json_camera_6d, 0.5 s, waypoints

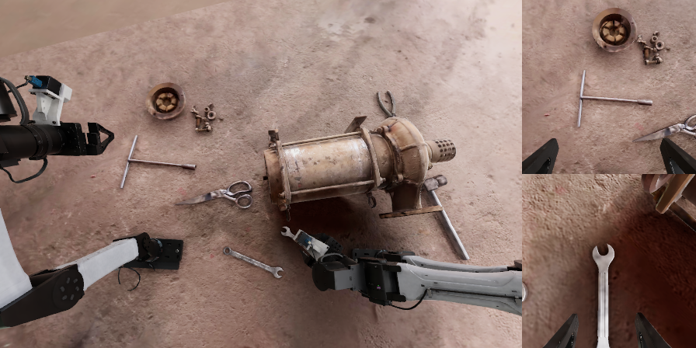R 147 221 675, -43 -11 90, 59 -79 19, 55. L -404 -90 509, 4 -24 97, 100 4 -3, 95. Camera 774, -2 -25 -97
{"right": {"position": [0.147, 0.221, 0.675], "rotation": [-0.686, -0.608, -0.399, 0.588, -0.787, 0.188], "gripper": 0.055}, "left": {"position": [-0.404, -0.090, 0.509], "rotation": [0.031, -0.969, -0.245, 0.999, 0.040, -0.030], "gripper": 0.095}}

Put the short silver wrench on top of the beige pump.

{"right": {"position": [0.142, 0.227, 0.683], "rotation": [-0.678, -0.603, -0.421, 0.587, -0.788, 0.184], "gripper": 0.054}, "left": {"position": [-0.404, -0.090, 0.509], "rotation": [0.031, -0.969, -0.245, 0.999, 0.040, -0.030], "gripper": 0.095}}
